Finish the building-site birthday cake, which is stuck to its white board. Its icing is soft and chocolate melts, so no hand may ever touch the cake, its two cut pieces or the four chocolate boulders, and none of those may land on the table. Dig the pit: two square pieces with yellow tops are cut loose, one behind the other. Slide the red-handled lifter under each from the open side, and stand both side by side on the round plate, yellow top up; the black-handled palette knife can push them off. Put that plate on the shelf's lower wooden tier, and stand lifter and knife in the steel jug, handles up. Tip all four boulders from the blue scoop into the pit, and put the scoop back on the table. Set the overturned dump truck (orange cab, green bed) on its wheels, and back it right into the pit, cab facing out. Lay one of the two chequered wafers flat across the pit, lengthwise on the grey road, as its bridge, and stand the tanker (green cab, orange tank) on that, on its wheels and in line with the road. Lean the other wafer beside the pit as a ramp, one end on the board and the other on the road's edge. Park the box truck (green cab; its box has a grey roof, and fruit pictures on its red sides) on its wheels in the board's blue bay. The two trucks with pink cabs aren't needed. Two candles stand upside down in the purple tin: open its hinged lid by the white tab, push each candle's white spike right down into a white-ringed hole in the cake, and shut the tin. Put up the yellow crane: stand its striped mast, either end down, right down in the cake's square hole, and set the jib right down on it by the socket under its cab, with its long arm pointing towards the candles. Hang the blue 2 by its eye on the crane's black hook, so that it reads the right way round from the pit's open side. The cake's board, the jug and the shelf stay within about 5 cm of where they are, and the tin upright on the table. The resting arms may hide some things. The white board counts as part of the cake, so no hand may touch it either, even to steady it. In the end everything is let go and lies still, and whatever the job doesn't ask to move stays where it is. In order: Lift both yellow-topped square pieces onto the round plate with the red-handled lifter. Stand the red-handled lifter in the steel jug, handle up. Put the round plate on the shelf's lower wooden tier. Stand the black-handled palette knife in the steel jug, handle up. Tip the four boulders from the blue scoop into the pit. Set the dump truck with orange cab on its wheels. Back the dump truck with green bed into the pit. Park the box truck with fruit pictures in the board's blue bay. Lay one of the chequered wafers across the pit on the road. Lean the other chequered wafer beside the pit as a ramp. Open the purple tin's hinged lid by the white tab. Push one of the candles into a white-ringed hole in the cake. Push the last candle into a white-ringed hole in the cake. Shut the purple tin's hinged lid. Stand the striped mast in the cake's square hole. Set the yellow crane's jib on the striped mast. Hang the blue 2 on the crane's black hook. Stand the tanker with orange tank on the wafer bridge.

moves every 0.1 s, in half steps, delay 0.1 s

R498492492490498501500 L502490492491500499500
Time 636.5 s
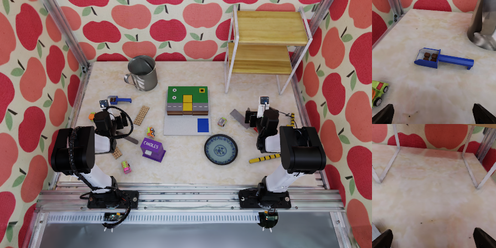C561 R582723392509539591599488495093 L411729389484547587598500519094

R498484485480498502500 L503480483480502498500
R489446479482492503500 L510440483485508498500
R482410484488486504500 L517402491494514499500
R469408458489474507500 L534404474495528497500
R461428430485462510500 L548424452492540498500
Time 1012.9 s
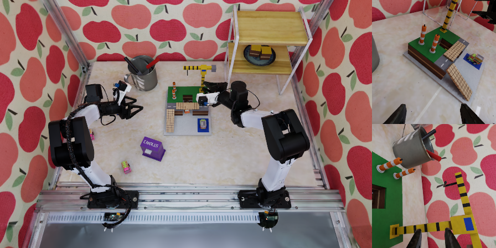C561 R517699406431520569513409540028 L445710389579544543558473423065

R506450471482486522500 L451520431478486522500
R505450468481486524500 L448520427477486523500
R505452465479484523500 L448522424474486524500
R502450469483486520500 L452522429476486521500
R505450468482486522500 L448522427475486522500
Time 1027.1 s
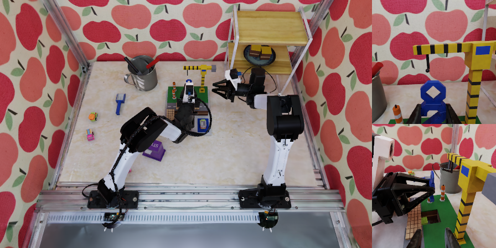C561 R528703407402508518518500598028 L501704412502488599600504498029

L492472514513496489490
L495470509513498489490
L497466505513498489490
L495464504513498489490
L495464504513498489490
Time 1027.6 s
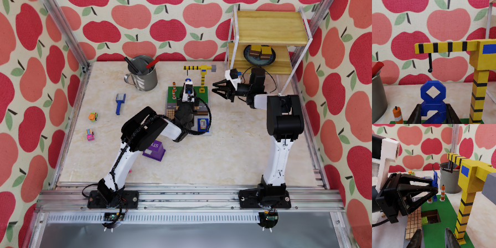C561 R528703407402508518518500598028 L501704414501488599600504499029

L495464504513498489490
L495470504511498490490
L493480503507500492490
L495490501
L497496501
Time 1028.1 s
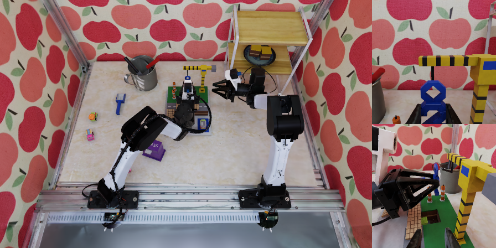C561 R528703407402508518518500598028 L500700414500483598600500500029

hold
hold
hold
hold
hold
L502502501
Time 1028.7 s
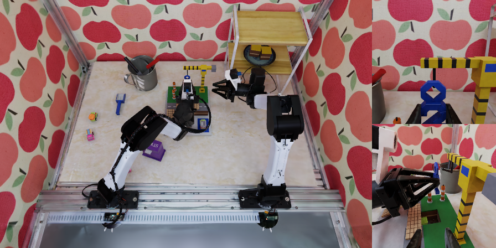C561 R528703407402508518518500598028 L500700415500482598600500500029

L501502505
L500502512
L501502517
L501504522
L502508524
L503514518
L503518518495500504490
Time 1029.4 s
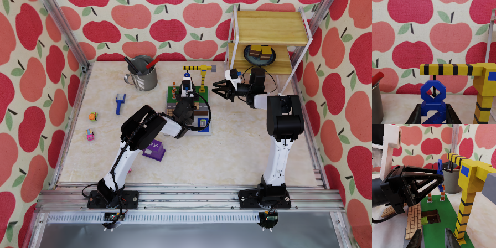C561 R528703407402508518518500598028 L500698417500481598600498500029

L503518518
L503516518
L500518519
L500520519
L501520517
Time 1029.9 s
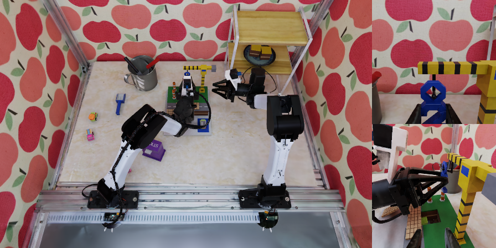C561 R528703407402508518518500598028 L500700419500482598600499500029

L502520513
L502516508
L503514507
L501510505
L501508505
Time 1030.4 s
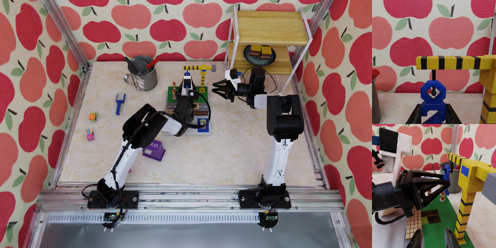C561 R528703407402508518518500598028 L500702421501482598600500499029

L501508505
L501508505
L501508505
L500508504
L499504502
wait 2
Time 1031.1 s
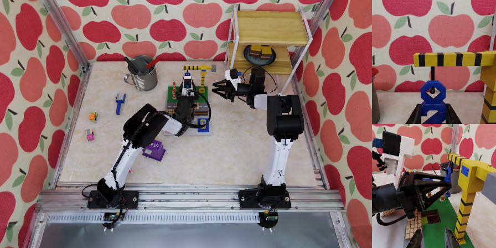C561 R528703407402508518518500598028 L500703421500483599600500500029

hold
L500498500500500500515
L500498500500500500515
L500498500500500500511
hold
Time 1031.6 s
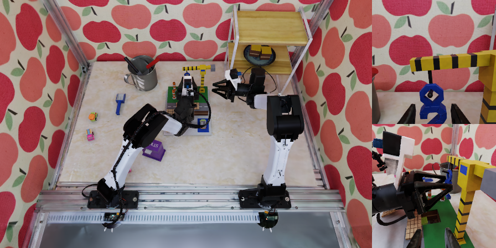C561 R528703407402508518518500598028 L500703421501483599600500500043

hold
hold
L496504479500498500500
L494510456498496499500
L485518435487492502500
L479516422476488504500
